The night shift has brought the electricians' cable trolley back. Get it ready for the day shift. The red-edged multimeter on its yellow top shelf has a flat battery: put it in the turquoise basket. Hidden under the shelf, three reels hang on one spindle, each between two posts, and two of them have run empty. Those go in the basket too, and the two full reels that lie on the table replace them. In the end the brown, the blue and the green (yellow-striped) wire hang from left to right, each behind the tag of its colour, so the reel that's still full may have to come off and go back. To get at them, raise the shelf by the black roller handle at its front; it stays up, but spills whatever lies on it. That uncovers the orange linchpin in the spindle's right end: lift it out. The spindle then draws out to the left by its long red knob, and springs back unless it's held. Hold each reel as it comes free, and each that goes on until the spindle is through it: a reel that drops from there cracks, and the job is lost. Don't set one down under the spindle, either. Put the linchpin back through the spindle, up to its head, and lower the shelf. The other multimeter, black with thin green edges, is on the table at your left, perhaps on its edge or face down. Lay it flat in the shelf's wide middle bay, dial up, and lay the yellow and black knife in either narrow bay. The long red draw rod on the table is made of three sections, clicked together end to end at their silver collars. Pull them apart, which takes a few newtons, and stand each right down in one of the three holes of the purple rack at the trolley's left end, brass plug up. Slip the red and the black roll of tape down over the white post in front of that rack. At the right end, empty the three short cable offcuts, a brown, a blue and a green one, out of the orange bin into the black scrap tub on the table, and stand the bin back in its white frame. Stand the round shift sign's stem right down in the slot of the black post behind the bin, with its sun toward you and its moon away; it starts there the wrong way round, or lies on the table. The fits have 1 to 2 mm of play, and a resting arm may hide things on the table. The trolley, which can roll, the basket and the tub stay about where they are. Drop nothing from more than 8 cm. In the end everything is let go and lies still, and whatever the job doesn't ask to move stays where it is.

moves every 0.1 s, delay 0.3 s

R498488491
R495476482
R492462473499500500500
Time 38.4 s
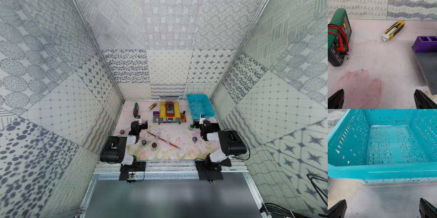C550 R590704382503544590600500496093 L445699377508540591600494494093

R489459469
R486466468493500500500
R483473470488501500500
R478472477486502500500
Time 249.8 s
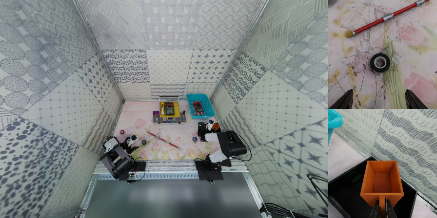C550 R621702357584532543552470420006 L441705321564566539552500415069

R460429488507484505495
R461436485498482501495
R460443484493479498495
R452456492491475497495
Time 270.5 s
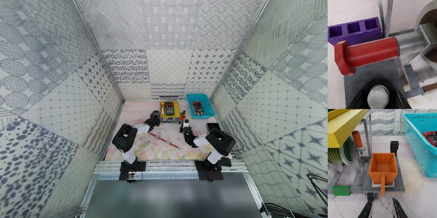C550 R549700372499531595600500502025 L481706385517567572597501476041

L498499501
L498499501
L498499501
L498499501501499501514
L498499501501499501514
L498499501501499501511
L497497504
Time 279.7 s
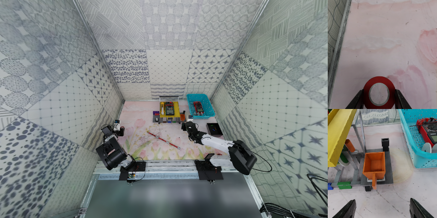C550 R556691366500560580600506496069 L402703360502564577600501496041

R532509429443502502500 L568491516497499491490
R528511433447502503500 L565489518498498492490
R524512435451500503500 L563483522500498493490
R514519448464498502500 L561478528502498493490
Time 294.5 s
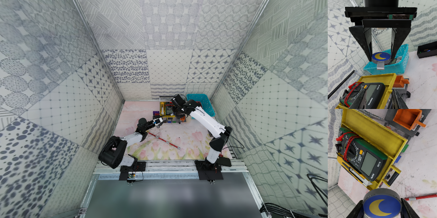C550 R524656370485586548542550424045 L503658359589491545543550425035

L519496508
L514498510
L511499511499497501500
L508500510499497501500
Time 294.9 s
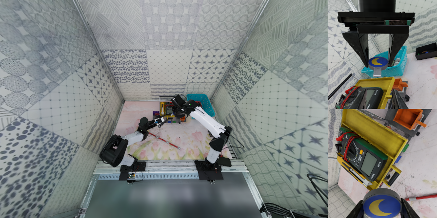C550 R524656370485586548542550424045 L508657360590490542541550424035

L507500509500497501500
L506501509500497501500
L505502508499497501500
L506501508
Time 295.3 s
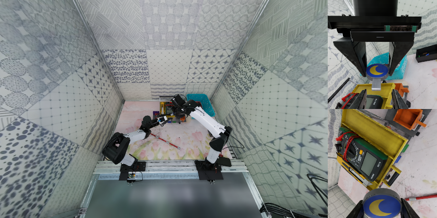C550 R524656370485586548542550424045 L512655362590491542540550424035

L505501507
L506501507
L506501508
L506500508
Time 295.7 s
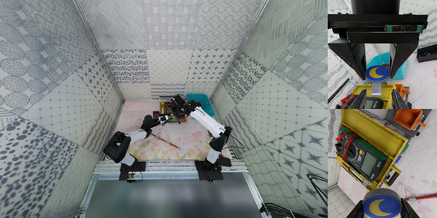C550 R524656370485586548542550424045 L515655363590491542540550423035

L506500508
L503500506
L501501505
L499501505
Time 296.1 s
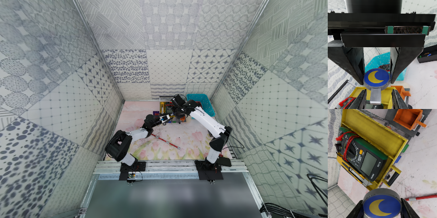C550 R524656370485586548542550424045 L517655364590492542540550423035

L499501504
L499501504
L499501504
L499501503
L499500502
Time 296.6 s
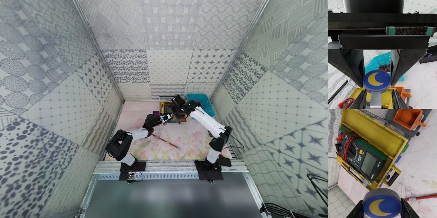C550 R524656370485586548542550424045 L518655365590492543541550423035

hold
hold
hold
hold
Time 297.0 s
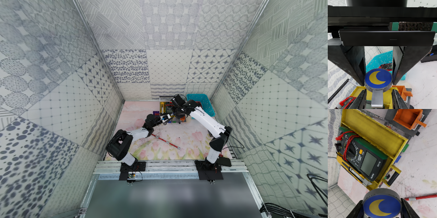C550 R524656370484586548542550424045 L517656365589492544542550424035

L500499500501500499491
L500499500501500499491
L500499500501500499482
L500499500501500500483
L500499499501500500486
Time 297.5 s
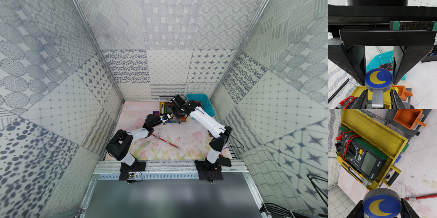C550 R524656370484586548542550424045 L517656366589492544542550424027

L500499499500500500490
L500499499500501500490
L500499499500501500495
L500499499500501500495
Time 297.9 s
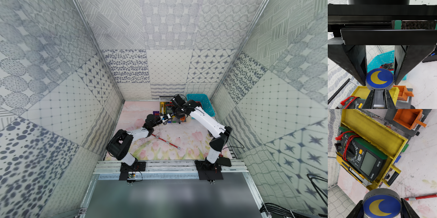C550 R524657370484586548542550424045 L517656366589492545543550425013

L500500499500500500495
hold
hold
hold
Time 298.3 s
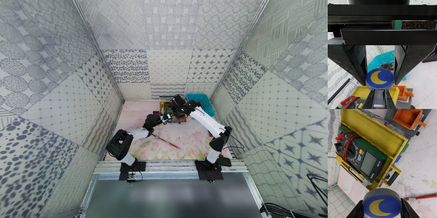C550 R524656370484586548542550424045 L517656366589492545543550425013

R501499500500501500521
R500499500500501500521
R500499500500501500515
hold
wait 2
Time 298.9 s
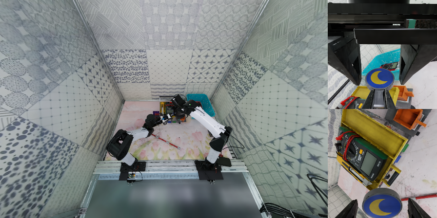C550 R524656370484586548542550424065 L517656366589492545543550425013

R502490495
R504481490
R506472486
R508471483
R515479485502496503500
R520488488504491507500
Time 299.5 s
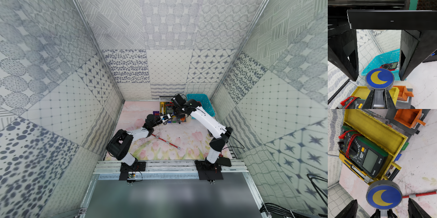C550 R523651368482585549541552425065 L517656366589492545543550425013

R523500494508481515500
R519501504514474524500
R511503510518467530500
R501499514522462534500
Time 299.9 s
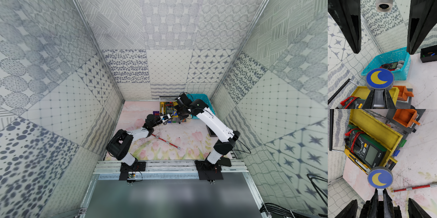C550 R530646361475583549542555428065 L517656366589492545542550425013

R495495514525458536500 L499500501490501495490
R495493511527457537500 L497499502481502490490
R493489506528457536500 L497500502465504482490
R493486502529458535500 L497500502454505477490
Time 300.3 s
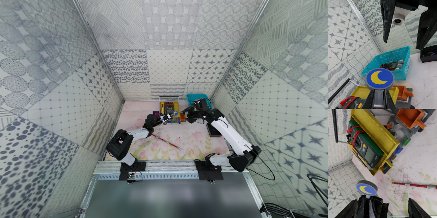C550 R542653363443567548537573442065 L517656366589492545543549424013

R478485501525467527500 L499500501445506472490
R467490502519475518500 L499499502441507470490
R470491500514483511500 L498499502439507469490
R481490500510489507500 L498500502438507468490
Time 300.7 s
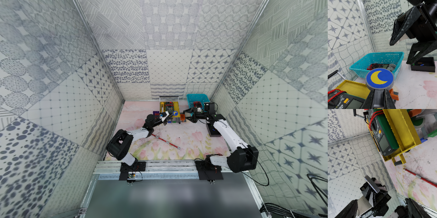C550 R543655367414537536524591466065 L518656365589492545546510412013

R494495501506494505500 L498500502438507468490
R498500501503496504500 L498500502438507468490
R498502501502497503500 L498500503438507468490
R499504501501497502500 L498500503438507468490
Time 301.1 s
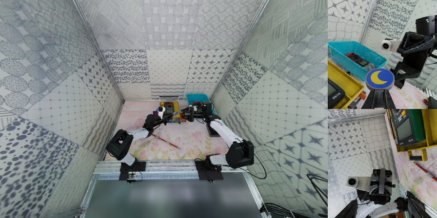C550 R536652366408527528521595479065 L518656365589492545535447422013

R499504501 L498501503438507468490
R500503501 L498502503438507468490
L498502504447506472490
L498502504455505477490
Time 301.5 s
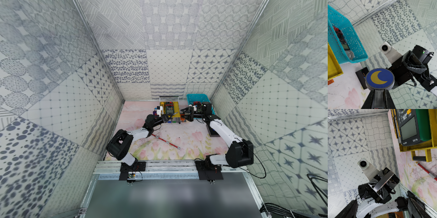C550 R535652366407525527520596480065 L518656365589492545513409460013

L498502504470503484490
L498503504482502491490
L498503504490501495490
L498503504495501497490
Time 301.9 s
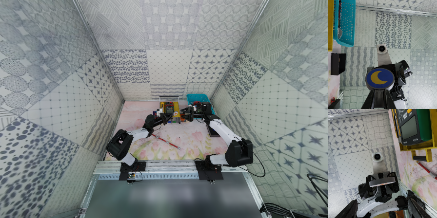C550 R535652366406524526519596481065 L517655365589492545485402511013

L498503504497500498490
L498503504
L499503504
L500504503
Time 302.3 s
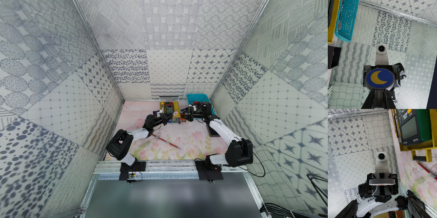C550 R535652366406524526519596481065 L517655365589491545481404519013

L500502501
hold
hold
hold
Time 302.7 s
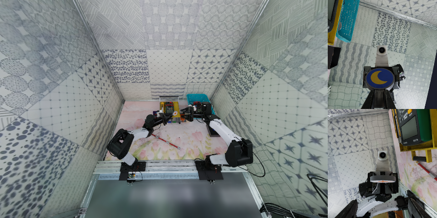C550 R535652366406524526519596481065 L517656366589492545481404520013

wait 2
R490504503498499500500
R481507506498497501500
R482505507498497501500
R482500506
